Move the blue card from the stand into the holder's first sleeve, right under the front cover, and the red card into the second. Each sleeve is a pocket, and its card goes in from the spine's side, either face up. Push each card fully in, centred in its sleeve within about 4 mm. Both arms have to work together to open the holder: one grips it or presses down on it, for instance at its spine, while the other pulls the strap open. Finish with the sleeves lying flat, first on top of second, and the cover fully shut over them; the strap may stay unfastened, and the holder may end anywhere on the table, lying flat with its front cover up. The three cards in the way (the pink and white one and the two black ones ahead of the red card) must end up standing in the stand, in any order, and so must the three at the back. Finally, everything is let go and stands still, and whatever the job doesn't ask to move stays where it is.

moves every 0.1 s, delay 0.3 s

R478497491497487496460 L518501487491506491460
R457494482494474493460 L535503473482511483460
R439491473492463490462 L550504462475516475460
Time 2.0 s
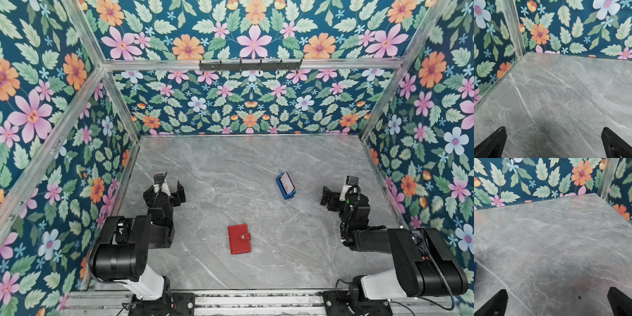C552 R591707374509538592599507488096 L423703378477527593597504523097

R430493469491458488483 L557515456468518471460
R428505465487456486491 L559531453461519469460
R429509465485455485500 L561537449458520469471
R430507465486455485500 L561534445458520468487
R431504465488455486500 L562527444460520468500
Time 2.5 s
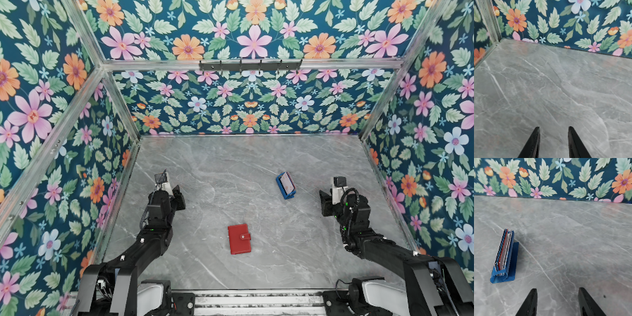C552 R571702366478543587597497526040 L438698368502546589598484506014

R431506463489455486500 L562520445462520467500
R433508462489455486500 L563514446464520467500
R434512461488455486500 L563512447465520467500
R436512461489455487500 L564510448465520467500
R437512461489455487500 L560507452468518468500
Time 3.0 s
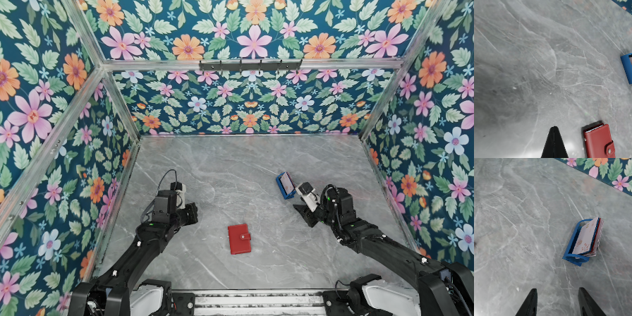C552 R544703355445561557566489574040 L460709350543572555586450498000

R438513460489455488500 L556504456470516469500
R439514459489455488500 L538498470480511477500
R441516458489456488500 L523495483489506485500
R463511467491468491500 L511491494496503491500
R485506476494481495500 L507493496498502494500
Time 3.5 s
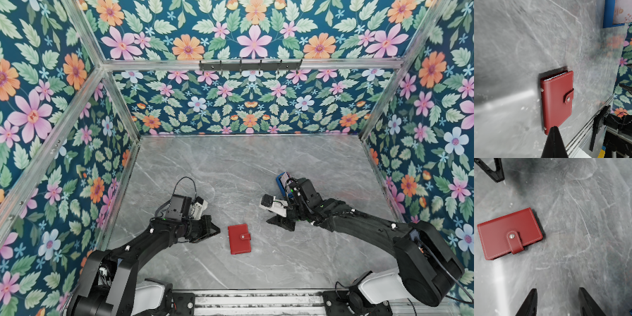C552 R517708343436576514514494599040 L480716333574565514565425508000

R502501483495491498500 L505496496498502496500
R503499489496496499500 L504497496498501497500
R502497492497497500500 L503498497498501498500
R501497493497498500500 L502499498
R500496495
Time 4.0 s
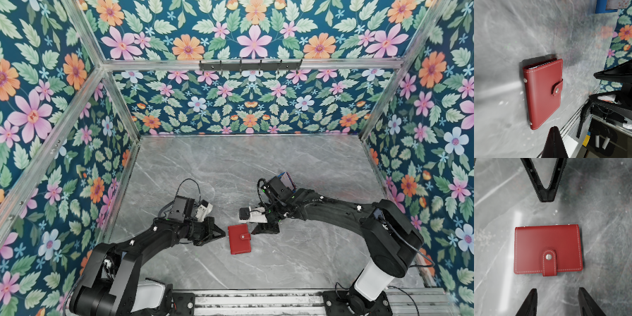C552 R507712336442581493488499599040 L483714332579561512560421509000

R499496497
R498495500
R498496501
R499497501
R499498501
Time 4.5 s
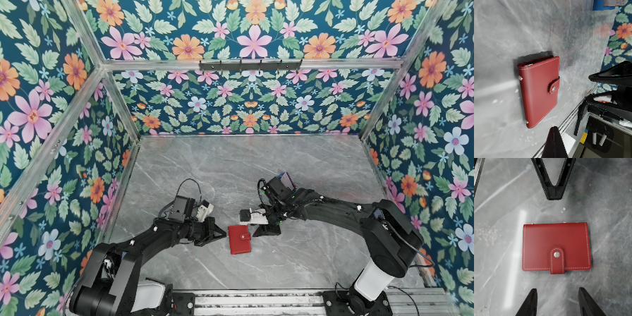C552 R508712334442581490486503599040 L483713331580560511559420509000

hold
hold
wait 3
R493507500 L508508501
R486515499 L516516502
R481522498 L521522504
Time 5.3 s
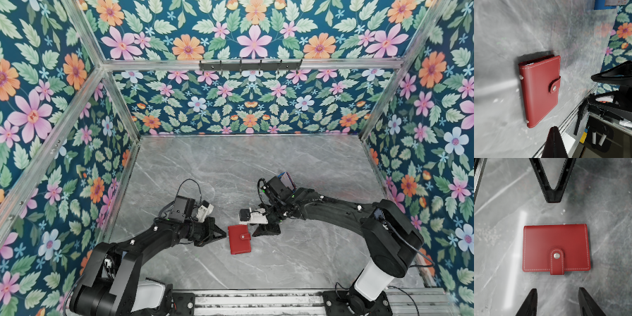C552 R507711335442581490486503599040 L483714331579560510559420510000

R480529496 L519523507502498500500
R486529498 L514515511504497500500
R490527500500502498500 L511511513506496499500
R492525500500502498500 L508509512506497499500
R494525499500502497500 L505509509505497500500
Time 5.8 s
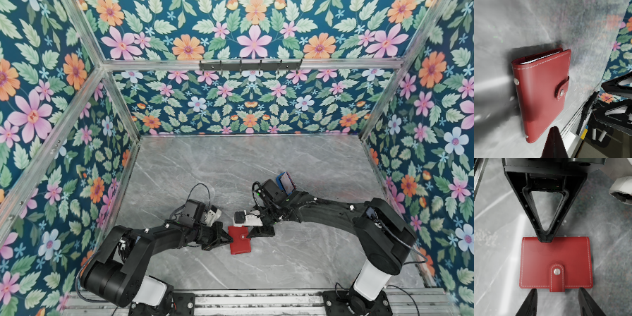C552 R501715333440579489484501599040 L490722329579561504560421511000

R497527497499502496500 L502509507504497500500
R500527497498502496500 L500509506504497500500
R502525498498502496500 L498509505503497501500
R503525497498502495500 L497509503502497502500
R504525496498502495500 L494509501500497504500
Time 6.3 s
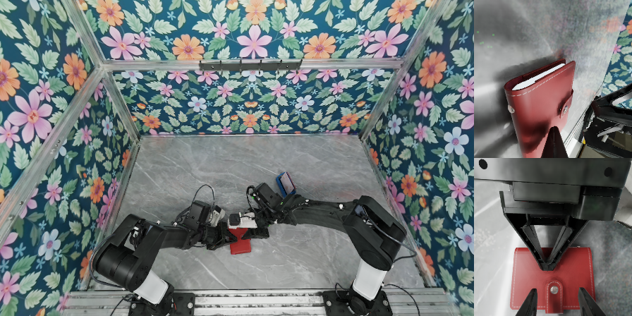C552 R497717334438578491484499599040 L493725331580560507559420510000

R504525495498502495500 L492512499499497505500
R505524495498502495500 L492513498498497506500
R506523495498502495500 L492513498498497506500
R506522495498502495500 L492512498498497506500
R506521495497501495500 L492512498498497505500
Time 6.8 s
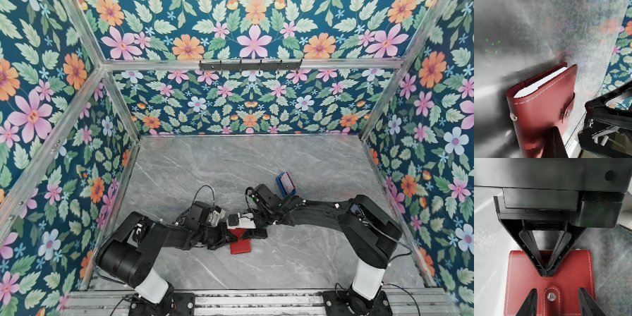C552 R497719334438578492485499599040 L493725332580559508559419509000

R506521495497501495500 L492512498498497505500
R506521495497501495500 L492512498498497505500
R505517496498501496500 L492511498498497505500
R504510497499501497500 L492511498498497505500
R501503500 L492512498498497505500
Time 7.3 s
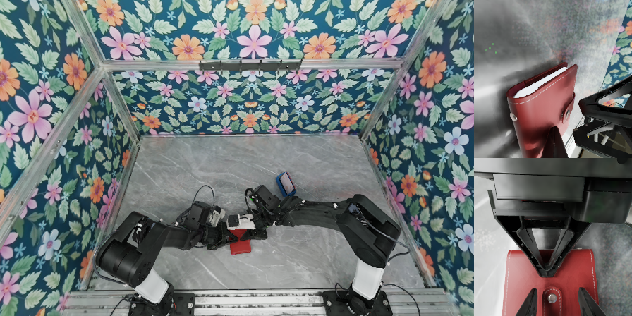C552 R497722334440579491485500599040 L493725332580559508559419509000

L492512498498497505500
L492511498498497505500
R500500500500500500460 L492511498498497505500
R500500500500500500460 L492512498498497505500
R500500500500500500480 L492512497498497505500
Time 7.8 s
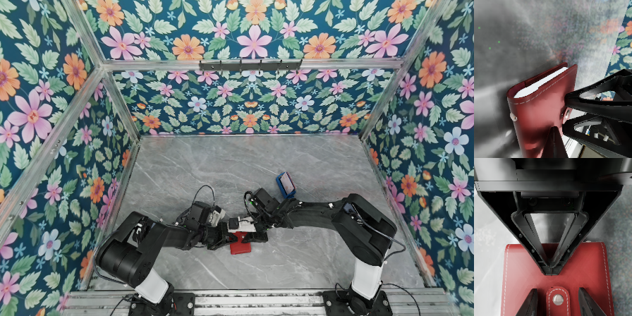C552 R498725333442581491486501599040 L493725332580559508559419509000

R500500500500500500480 L492512497498497505500
R500500500500500500480 L492511497498497505500
R501498500499500506490 L492512497498497505500
R501495500499500513490 L492512497498497505500
R501493500498500518490 L492511497498497505500
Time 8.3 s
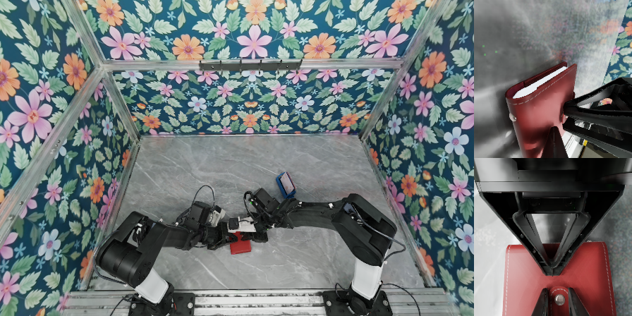C552 R498725333442581491486502599020 L493725332580559508558419509000

R501491500497500521490 L493511498498497505500
R500489499497499522490 L493511497497497505500
R500488499497499522490 L493511498497497505500
R504486499498499517514 L493511497497497505500
R507484500498499512500 L493510497497497505500
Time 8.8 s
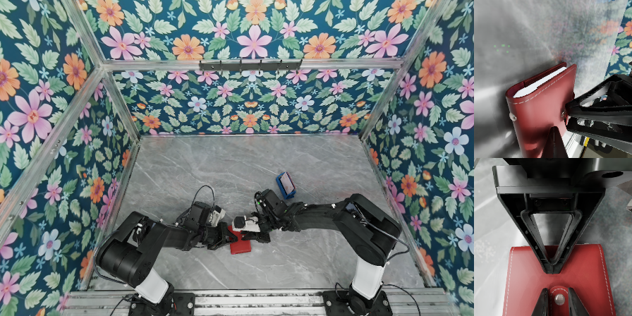C552 R499723333427567489487501599020 L493725332580559509558419508000

R510482501499498507496 L492511497497497505500
R512478503500498506487 L492511497497497505500
R512477503501498506493 L493511497497497505500
R514480501501497505500 L492511497496497506500
R511482501500498505500 L492511496496497506500
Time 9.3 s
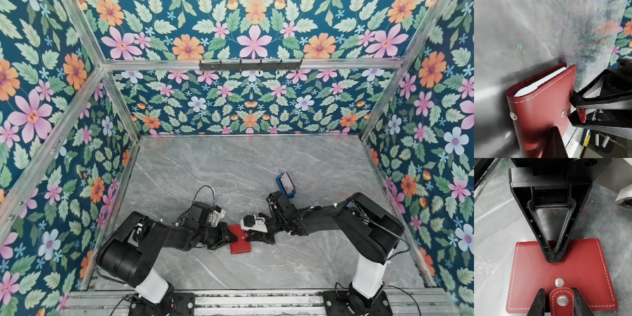C552 R502723334420559489488503599021 L493725332581559509558419508000

R509485500500498504500 L491512496496497506500
R507487500500499503518 L491512496496497506500
R505487500500499503518 L491512496496497506500
R503487500501499503511 L493511495496498505500
R501488499501498503500 L493511495496498505500
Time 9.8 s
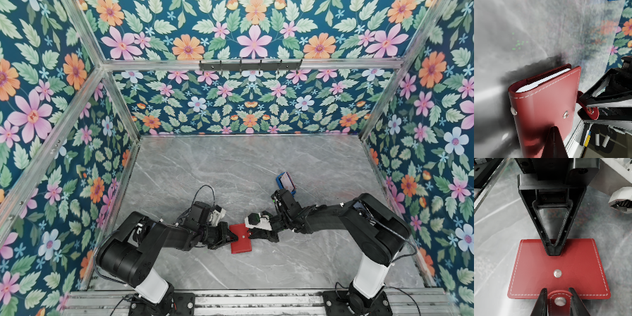C552 R505721334419558488487503599028 L493725332580559510558419507000

R501489499501498503500 L493511495496498505500
R500493499 L493511496496498505500
R507496500 L492511496496498505500
R514496501 L492511496496498505500
R517494500489506500540 L493510495496498505500
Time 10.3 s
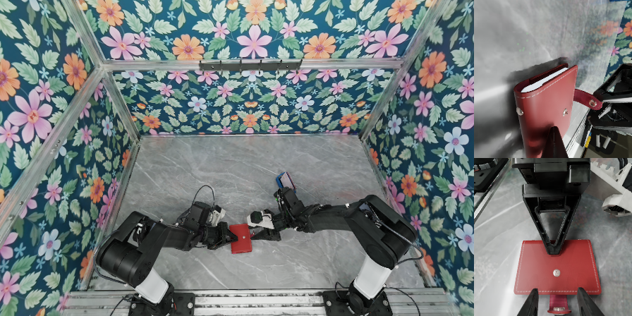C552 R506718334418556488487502599038 L493725332580559510558419507000

R515494496477511499540 L493510495496498505500
R506495490460519499534 L493511495496498505500
R501497486446526498514 L493511495496498505500
R497497484437531498507 L493511495496498505500
R495494487433535498500 L493511495496498505500
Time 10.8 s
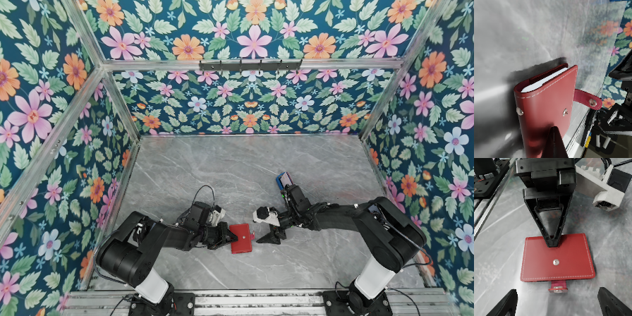C552 R511715335416553487494516599084 L493725332580559510558419507000

R492490490433536499500 L492511496496497505500
R491488492433537499500 L492511496496498505500
R487489494441533500500 L492511496496498505500
R485491496448529501500 L493511495496498505500
R481496500465520502500 L493511495496498505500
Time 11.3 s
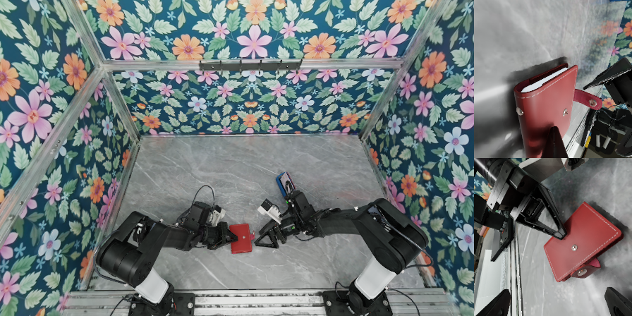C552 R512716327412545483533583545090 L493725332580559510558419507000

R479501504480513502500 L493511495496498505500
R483504507491508501500 L493511495496498505500
R489505507497506500500 L493511495496498505500
R493502509500505500500 L493511495496498505500
R495502508501504500500 L492511496496498505500
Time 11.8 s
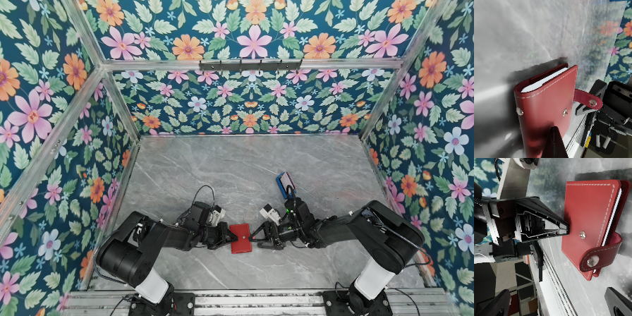C552 R507716324409538483538592505090 L493725332580559510558419507000

R496503506501503499500 L492511496496498505500
R496504506502503499500 L493511495496498505500
R496504505502502499500 L493511495496498505500
R497503504 L493511495496498505500
R498500503 L493511496496498505500
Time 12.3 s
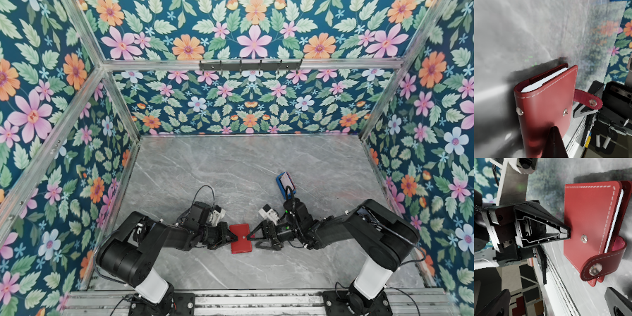C552 R507716325409538485538593503090 L493725332580559510558419507000

R498498503 L493511495496498505500
R498498502 L493510496496498505500
R499498501 L493511496496498505500
L493511495496498505500
L493511495496498505500
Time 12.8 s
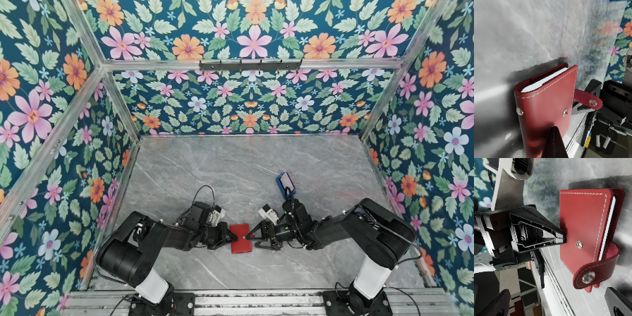C552 R506717326409539487539592503090 L493725332580559510558419507000

L493511496496498505500
R497500499500501501500 L492511496496497505500
R493500498 L492511496496498505500
R492500498 L493511495496498505500
R494501499 L493511495496498505500
R496500501 L493511495496498505500
R496500502 L492511496496498505500
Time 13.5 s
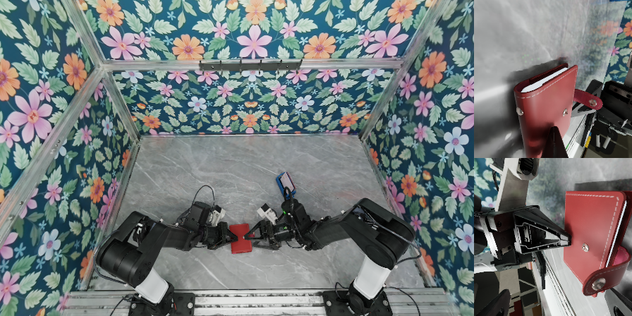C552 R504716325408538487538593504090 L493725332580559510558419507000

R497500502 L494501496498499498500
R498501502 L495492496500501491500
R498497502 L489492488500502490500
R498494501 L484491483500502490500
R495492500 L483495478501503493500
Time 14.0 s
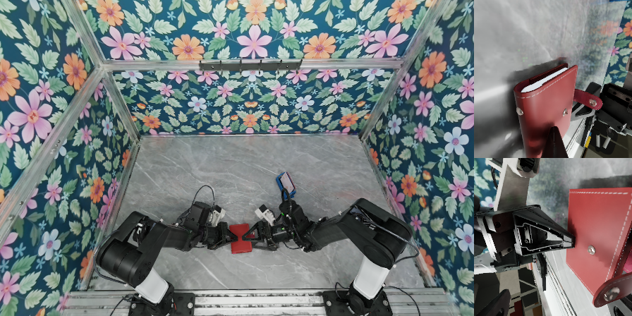C552 R503716325408538487538593504090 L493725332581558510557418507000

R494491499 L483500475501504495500
R491487499 L493502481502505494500
R489483500 L503500492506506492500
R486479500500502498500 L507498498506505493500
R484477500500502496500 L506498499505504495500
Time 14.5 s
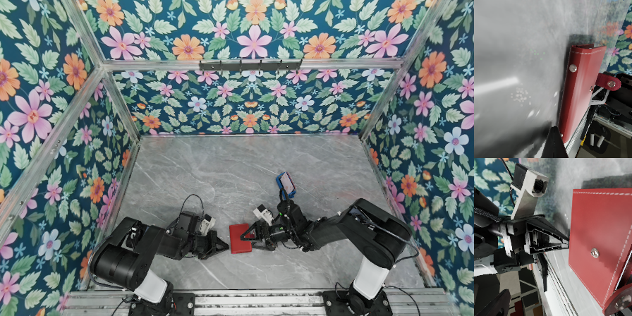C552 R501715325409538487538592504090 L484729324582557510555418514000

R480477499500502492500 L502497500504502497500
R478479499500503488500 L501497500503502498500
R475486497500503487500 L501498499502502498500
R474493497499503488500 L501498499
R474503497498504490500 L488497498501502498500
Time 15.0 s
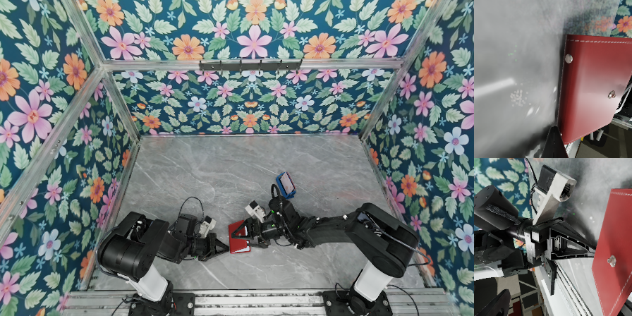C552 R491706325410542487541591507090 L485729324585552510551415509000

R473511498497504492500 L474496498
R477520499497504491500 L462492497
R482521500498504490500 L458489494501503499500
R485517501499503489500 L459486489501506498500
R491511502500503492500 L474486486501508497500
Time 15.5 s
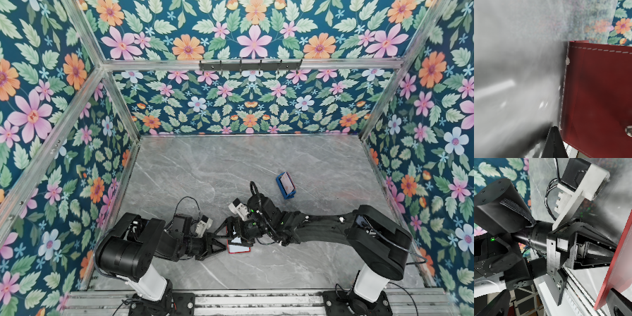C552 R478704322414549487549587507090 L478729326584552513551415510000

R492513501500503490500 L477479487502509495500
R493518500500502488500 L477473490503508494500
R490520500500502486500 L468467497505505494500
R494519500500502488500 L476470498505505494500
R498519500501502488500 L479471495504506494500
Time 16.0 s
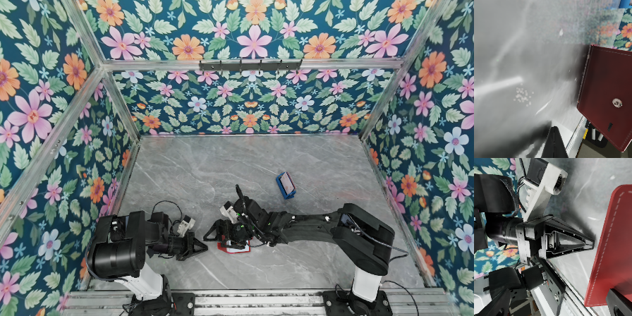C552 R472707322418557489556582507090 L463728324583555510554417512000

R500519500501501488500 L481472495503505494500
R498518500501501489500 L479472499504503494500
R499517500501500490500 L481473501505502495500
R501516500501500491500 L486476501504502495500
R502514500501500492500 L489478502504501495500
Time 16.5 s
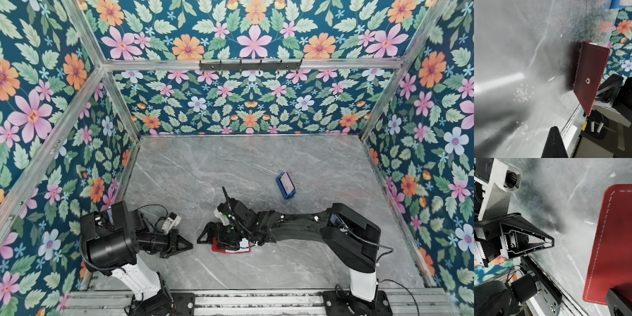C552 R468712322425565490565576507090 L450721324584554508554416510000

R503512500501500494500 L493481503504500495500
R502512500501500494500 L497484505504499495500
R502514500501500494500 L499486506504498496500
R500515500501500493500 L499487508504497496500
R500516499501500493500 L499487509504497496500
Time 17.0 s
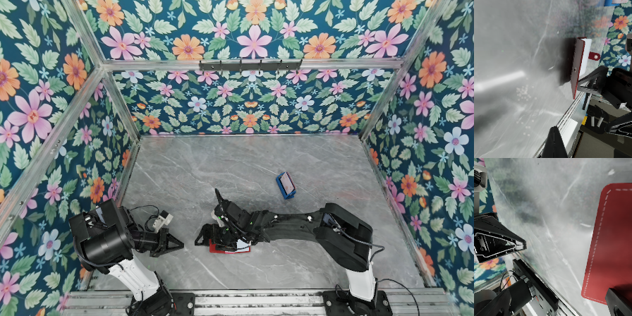C552 R467714321429570490569572507090 L446717323584553505553415507000

R500515499501500493500 L498487509504497496500
R502513500501500494500 L498488510504497496500
R504510500500500495500 L499490509504496497500
R504508501500500496500 L501491507503497496500
R504507501500500496500 L501491507503497497500
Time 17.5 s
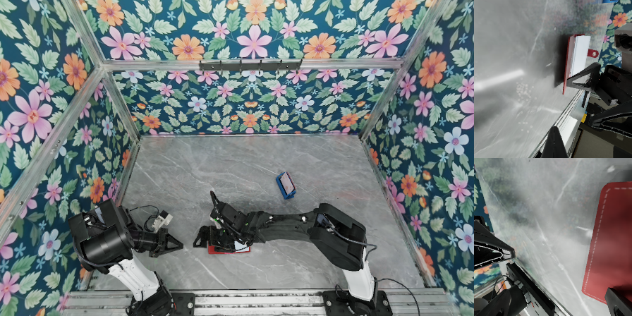C552 R465718321432573491572569508090 L445716323585553505553415506000

R503506501501500497500 L501492507503497497500
R504507501501500497500 L500494506503497498500
R504506500 L500496504502498499500
R503505500 L500497503
R502503500 L500499502
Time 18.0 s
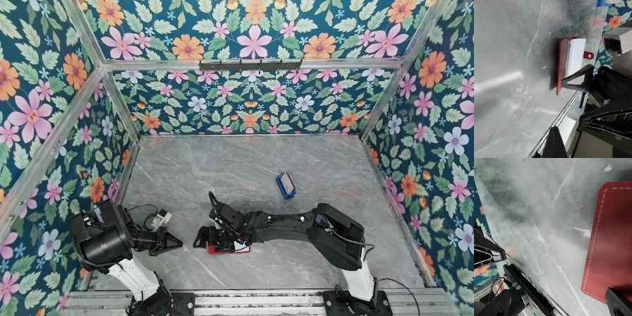C552 R465718321433574491574567508090 L445715324586550507550414506000

R501502500
hold
hold
hold
R500487500
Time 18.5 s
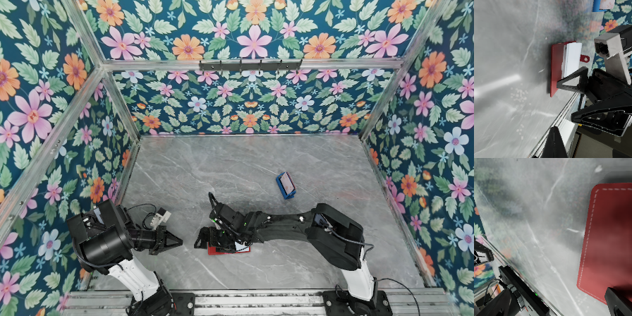C552 R466720321435575491575566508090 L445714325586550509549413506000

R500474500
R513466507501500499460
R525460515503500499460
R545460526505500497463 L516493515508504499500
R559462536506500496484 L533485530517508498500
R569473538507499494491 L548480545526511497500
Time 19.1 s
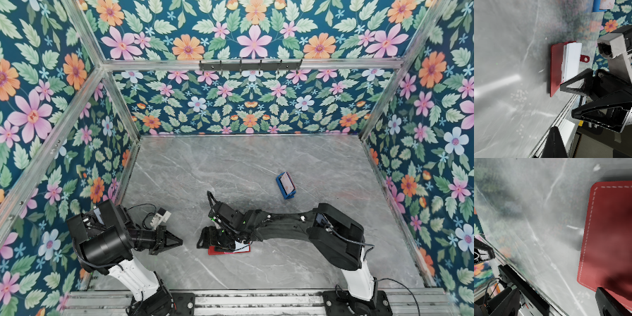C552 R468717321438578490577563509052 L445714325586550509549413506000

R574483533506497492500 L552478554530510495500
R573489528505496491500 L551481559531508494500
R572489526505495491500 L551482563531508493500
R571489525505494492500 L551485565532508492500
R571490524505494493500 L552486567534509492500
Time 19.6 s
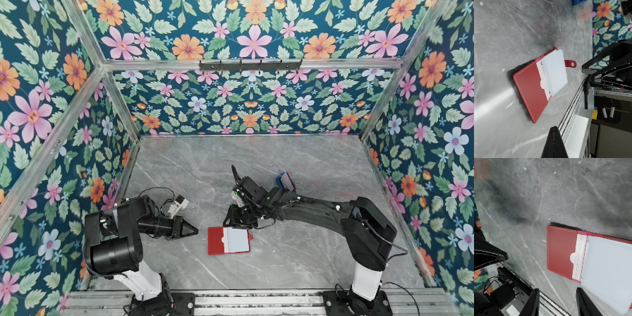C552 R491706340443582500582557512036 L463708336588547505547415475000

R570492524505494493500 L553490568534510492500
R569494523505494493500 L554493567535511493500
R568496523505494493500 L555495567536511493500
R567495525506494493500 L555496565537512492500
R565494527507494494500 L555500563538512492500
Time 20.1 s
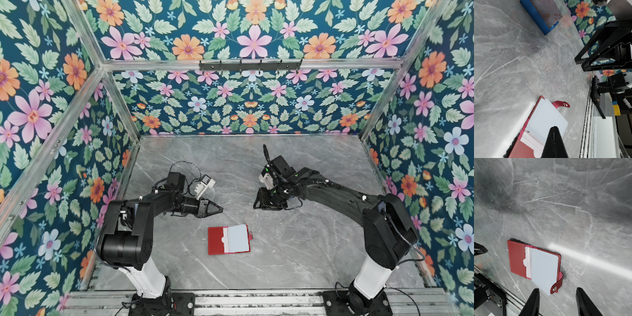C552 R519704355452588506587546516036 L484706356592540505535427441000

R564494530508494494500 L555503562538513493500
R555497527507494494500 L556507559539513493500
R547502522505494494500 L556510558540514493500
R528504510502494496500 L556515555539514494500
R513502502501496498500 L555520553539514494500
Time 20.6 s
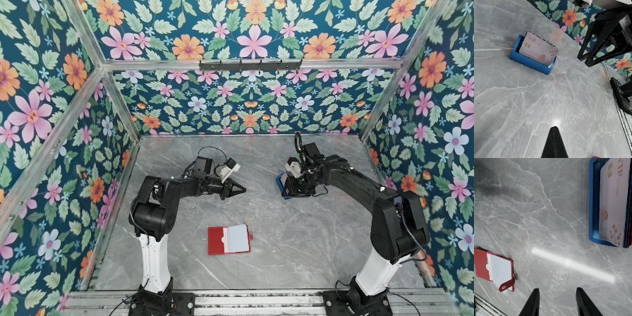C552 R545704369460591513590537521036 L506709379595532502518452414000

R504498498500497500500 L537515535529510496500
R501497498 L519510516519506497500
R501497498 L505506503510502498500
R500496498 L502503503508501498500
R500496498 L501503504507501498500
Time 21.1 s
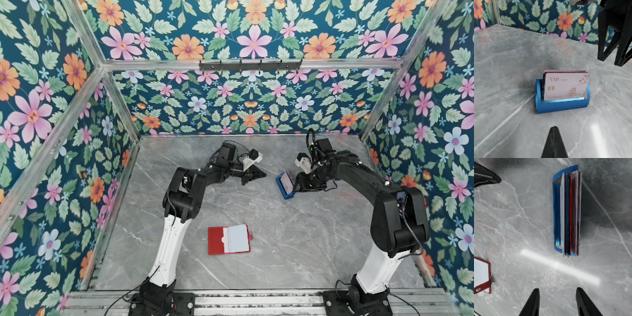C552 R552706372463592513591533526036 L524714395596527498502484401000

R499497499 L501503504507501498500
R499497499 L501504503506501499500
R499497499 L501504502504501499500
R499497500 L501504501
R499497500
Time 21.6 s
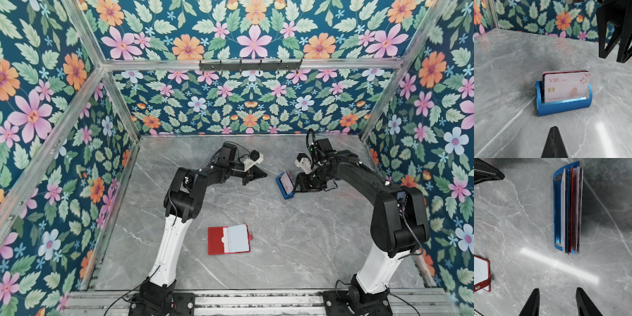C552 R552706372463592512591533526036 L524714396597526498501490401000

R499497500
R500498501 L500498501
R500498501 L500498501
R500498501
R500498501
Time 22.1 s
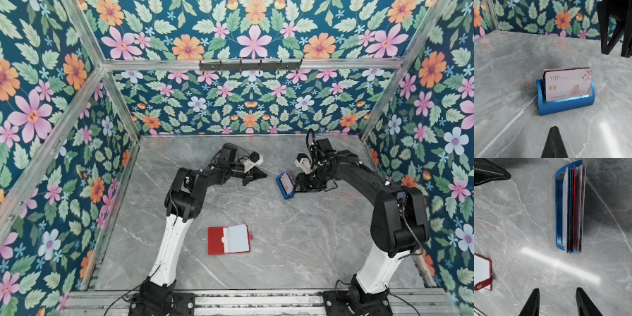C552 R552706371462592512590534526036 L524715396597526498500492400000

R500498501
R500498500
hold
hold
hold
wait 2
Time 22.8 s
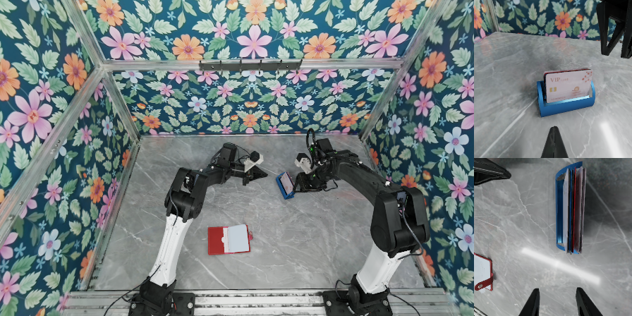C552 R552705372462592512590534526036 L524715396597525498500492400000

hold
R503510502 L510505510
R505519505 L520510520
R505520504 L518511519
R506527503 L522515514496500501500
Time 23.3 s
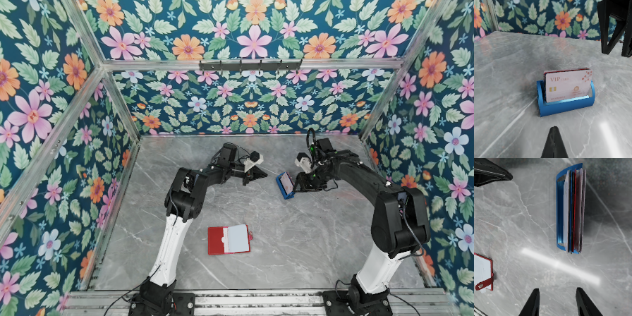C552 R552705372462592513590534526036 L525715397597525498500492400000

R505530503 L522515512495500502500
R504531502497499499500 L521511513497500502500
R502528502497499498500 L520510508496499502500
R501524501497498499500 L518510504496498503500
R500521501497498499500 L518508503496498502500
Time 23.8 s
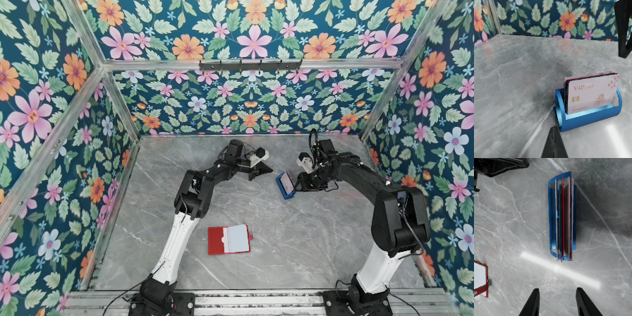C552 R554709374462591516591534525036 L533718405597523496497495400000

R500521500497498499500 L515508502497498502500
R500519500497498499500 L513507501497497502500
R500517500497498499500 L511506500497497502500
R500517499497498499500 L511505500498497502500
R500516499497498499500 L511504501499497502500
